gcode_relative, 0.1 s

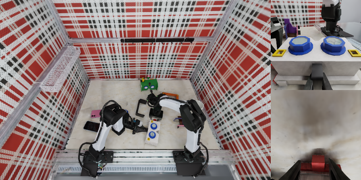R 265 -104 31, -14 3 -99, -28 -96 1, 46. L 173 -23 42, -27 -96 -9, -96 27 0, 16. Camera -122 51 885, 63 0 -77, 0 -100 0

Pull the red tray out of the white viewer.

T1 G91 G1 X0.0 Y0.0 Z0.0 A0.0 B-0.1 C0.0 S46.0
T2 G91 G1 X0.0 Y0.0 Z0.0 A0.0 B0.0 C0.0 S0.0
